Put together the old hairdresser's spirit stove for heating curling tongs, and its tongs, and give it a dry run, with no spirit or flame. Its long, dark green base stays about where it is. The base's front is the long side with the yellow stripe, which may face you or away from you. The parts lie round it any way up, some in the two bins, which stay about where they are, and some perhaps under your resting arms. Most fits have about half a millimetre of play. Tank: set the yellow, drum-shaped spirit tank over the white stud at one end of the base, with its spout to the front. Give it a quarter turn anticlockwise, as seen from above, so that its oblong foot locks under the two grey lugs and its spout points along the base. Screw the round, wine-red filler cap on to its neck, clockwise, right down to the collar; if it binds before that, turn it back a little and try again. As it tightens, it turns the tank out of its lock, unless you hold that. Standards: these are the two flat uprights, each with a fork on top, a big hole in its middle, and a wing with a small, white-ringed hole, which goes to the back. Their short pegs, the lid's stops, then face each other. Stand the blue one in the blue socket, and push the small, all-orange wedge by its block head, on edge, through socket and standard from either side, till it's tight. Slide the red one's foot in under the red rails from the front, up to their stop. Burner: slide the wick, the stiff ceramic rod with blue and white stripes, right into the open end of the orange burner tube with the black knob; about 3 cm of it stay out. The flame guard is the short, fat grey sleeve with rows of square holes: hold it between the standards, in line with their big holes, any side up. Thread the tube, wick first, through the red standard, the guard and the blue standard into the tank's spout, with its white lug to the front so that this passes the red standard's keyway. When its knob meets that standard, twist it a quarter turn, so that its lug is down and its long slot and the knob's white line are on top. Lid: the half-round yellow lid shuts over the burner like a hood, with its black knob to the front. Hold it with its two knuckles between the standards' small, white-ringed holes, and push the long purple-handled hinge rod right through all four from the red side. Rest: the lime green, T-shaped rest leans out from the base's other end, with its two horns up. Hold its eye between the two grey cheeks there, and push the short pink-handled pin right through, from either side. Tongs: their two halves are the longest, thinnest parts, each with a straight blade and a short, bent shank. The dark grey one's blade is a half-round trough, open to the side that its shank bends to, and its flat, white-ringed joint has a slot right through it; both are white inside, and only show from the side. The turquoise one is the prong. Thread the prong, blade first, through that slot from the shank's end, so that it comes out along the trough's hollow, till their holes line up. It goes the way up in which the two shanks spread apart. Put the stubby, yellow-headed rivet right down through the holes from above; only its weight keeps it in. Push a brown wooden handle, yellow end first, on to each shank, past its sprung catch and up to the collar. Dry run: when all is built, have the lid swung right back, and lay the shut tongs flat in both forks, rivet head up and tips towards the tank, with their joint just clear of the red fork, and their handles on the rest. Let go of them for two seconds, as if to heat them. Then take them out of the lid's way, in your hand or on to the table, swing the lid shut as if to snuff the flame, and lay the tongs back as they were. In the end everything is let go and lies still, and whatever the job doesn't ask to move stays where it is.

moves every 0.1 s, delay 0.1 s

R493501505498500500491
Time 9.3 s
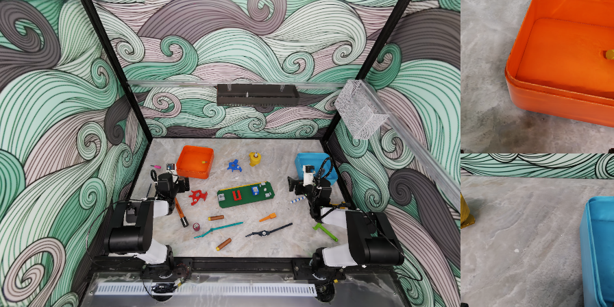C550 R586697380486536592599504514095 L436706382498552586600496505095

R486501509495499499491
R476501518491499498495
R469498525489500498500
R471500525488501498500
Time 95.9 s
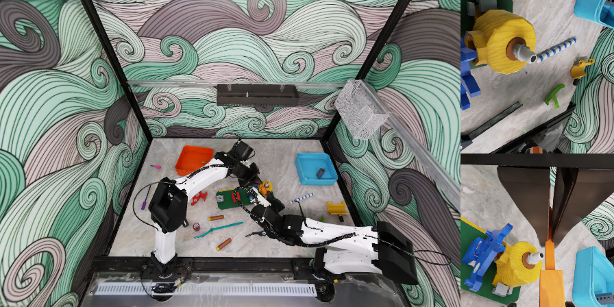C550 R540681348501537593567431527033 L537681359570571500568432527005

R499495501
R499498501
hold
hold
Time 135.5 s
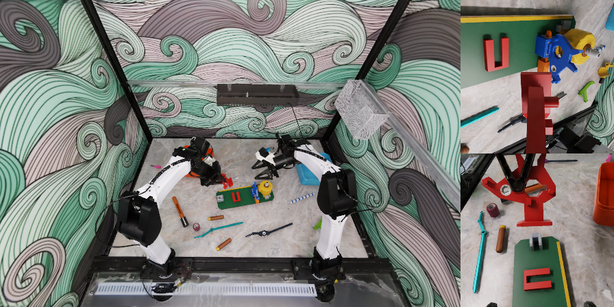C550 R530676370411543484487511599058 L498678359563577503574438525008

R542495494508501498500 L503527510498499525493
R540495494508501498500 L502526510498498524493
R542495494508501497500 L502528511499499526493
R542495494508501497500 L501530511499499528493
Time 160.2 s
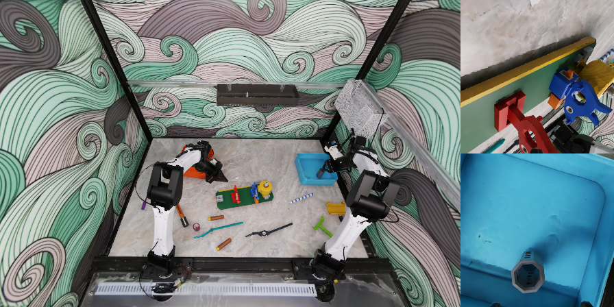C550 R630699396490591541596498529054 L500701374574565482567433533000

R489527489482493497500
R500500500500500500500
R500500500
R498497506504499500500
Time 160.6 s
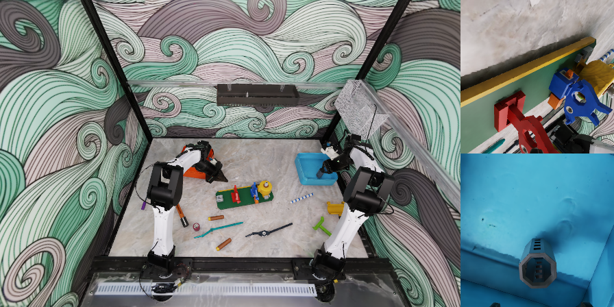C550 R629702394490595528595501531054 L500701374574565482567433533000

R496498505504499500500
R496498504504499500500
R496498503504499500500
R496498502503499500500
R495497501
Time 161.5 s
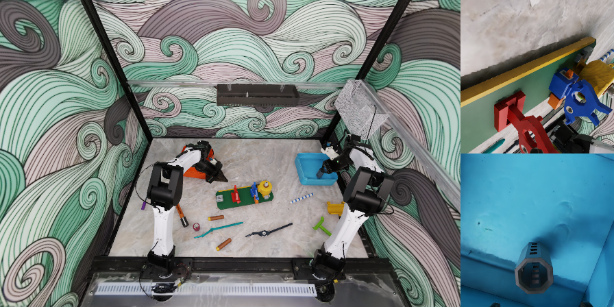C550 R629703395491595530595500531054 L500701374574565482567433533000

R496495498
R496495497
R496495497
R496495497
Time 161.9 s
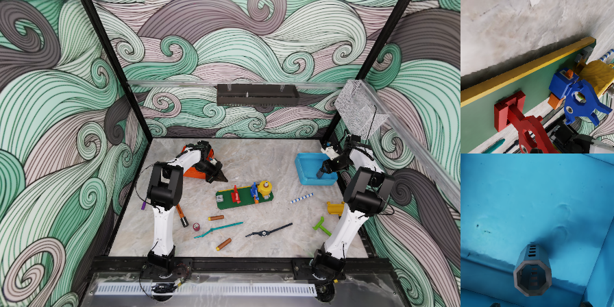C550 R629703395491594532595499531054 L500701374574565482567433533000

R496496497498498500500
R496495496496497500500
R495492497495496499500
R496489499496495498500
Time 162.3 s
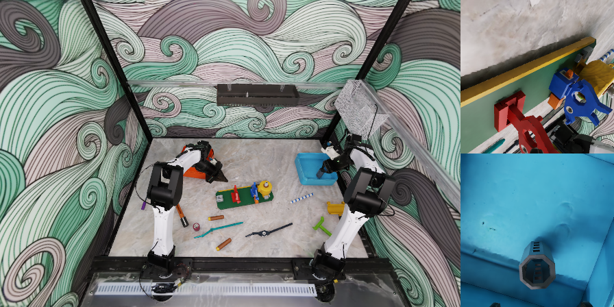C550 R629701394490595531595500531054 L500701374574565482567433533000

R497492500495495498500
R499498500496496498500
R501502502497497497500
R502506505498497497500
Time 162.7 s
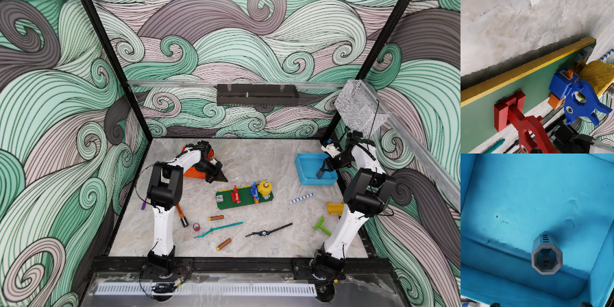C550 R627697393489595528594501534054 L500701374574565482567433533000

R503507505498498497500
R503507504498498497500
R503508504498498498500
R503509505
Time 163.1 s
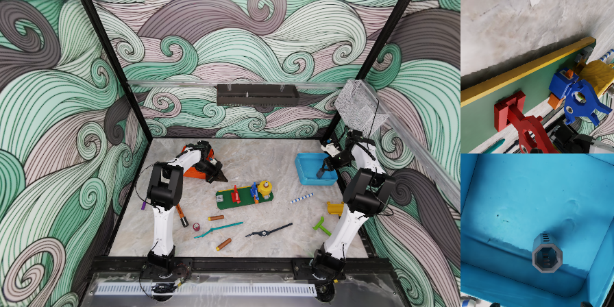C550 R627696393490596527594500535054 L500701374574565482567433533000

R502509506
R502509508
R502509508
R502509508
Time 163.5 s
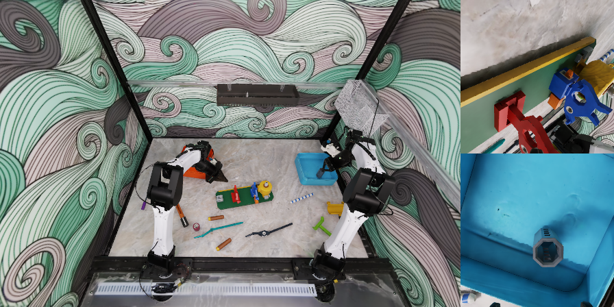C550 R627696392490596525593500536054 L500701374574565482567433533000

R501509508503504499500
R501510508504508499500
R500511508506515499500
R498510506507520500500
R500500500500500500500
R500500500500500500500
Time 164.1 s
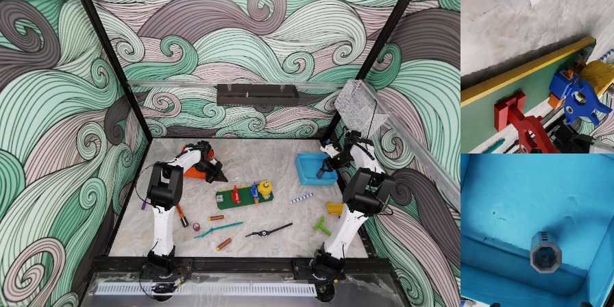C550 R627697392492596526594499535054 L500701374574565482567433533000

R500500499
hold
R500500498
R499500497
R499500496
R499500495
R498500494
R498499493
R497499492
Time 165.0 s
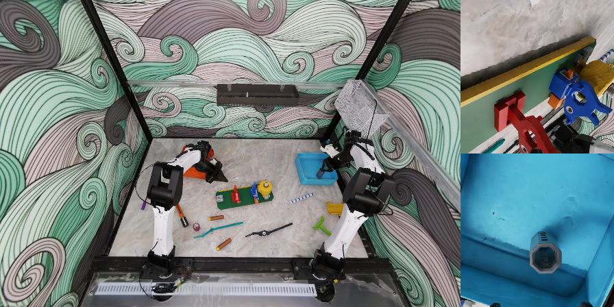C550 R627697393492596527594498535054 L500701374574565482567433533000

R497498490
R496498488
R496497487
R496496486
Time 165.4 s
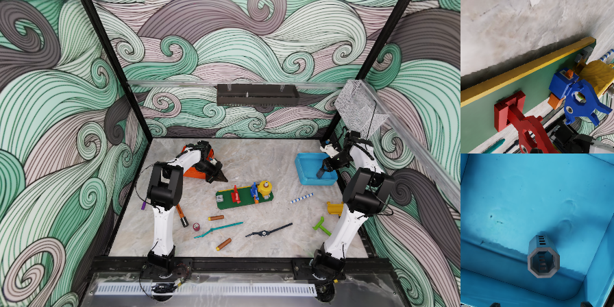C550 R627698394492596528594497535054 L500701374574565482567433533000

R496494485
R496494485497501501500
R496494485497501501500
R496494485498504501500
R495494484499506502500
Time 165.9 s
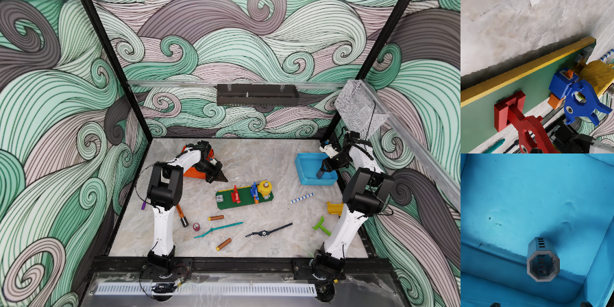C550 R627699394493596528594497535054 L500701374574565482567433533000

R495491485501513501500
R495484488504519500500
R496477490507525500500
R497474493510528499500
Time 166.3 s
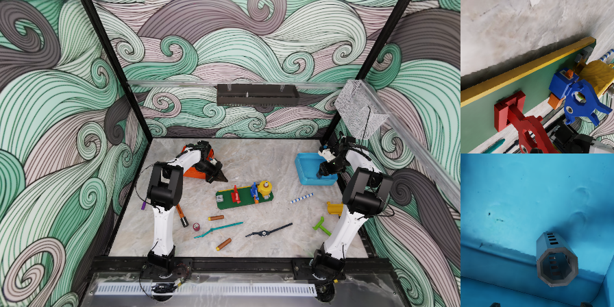C550 R625705391494596527597499526054 L500701374574565482567433533000

R499475494510530499500
R500478494510531499500
R501479495510532499500
R502480495510533499500
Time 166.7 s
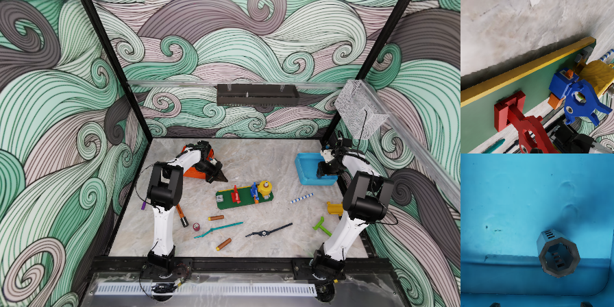C550 R624704390503594533600496501054 L500701374574565482567433533000

R503479495511532499500
R504478495511531499500
R504478495510526499500
R505477495509522499500
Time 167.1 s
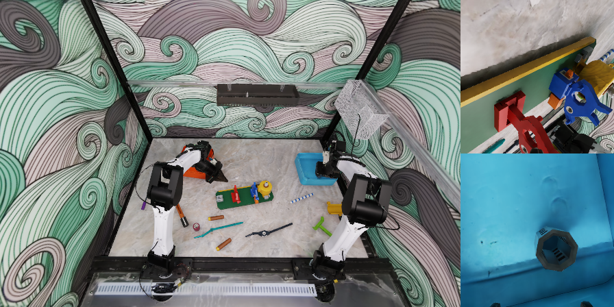C550 R622705390514592537597496475054 L500701374574565482567433533000

R505478495507515499500
R505478494505511499500
R505478494504507499500
R504478494504505499500
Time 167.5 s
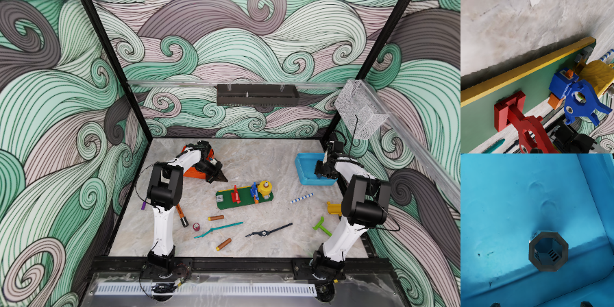C550 R623705390519591538593496463054 L500701374574565482567433533000

R503479494503504499500
R503479494503504499500
R502481493503503499500
R502487494
